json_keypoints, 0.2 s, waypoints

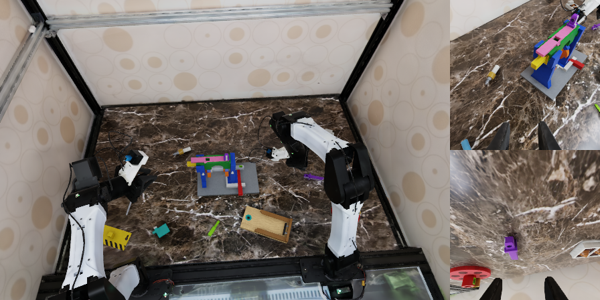R 354 -275 79, -3 -45 -89, 95 -30 12, 38. L 278 252 200, 57 -64 -52, -74 -67 1, 28. Camera -113 46 927, 54 -4 -84, -7 -100 0
{"right": {"points": [357.9, -220.2, 186.1, 326.6, -265.8, 75.7, 381.9, -283.2, 82.7]}, "left": {"points": [210.0, 328.6, 262.4, 260.3, 235.8, 200.6, 296.2, 268.1, 200.2]}}

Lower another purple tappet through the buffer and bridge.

{"right": {"points": [351.9, -226.3, 165.3, 309.5, -269.8, 57.7, 367.1, -285.0, 57.6]}, "left": {"points": [210.0, 328.6, 262.6, 260.5, 235.8, 200.8, 296.3, 268.0, 200.5]}}
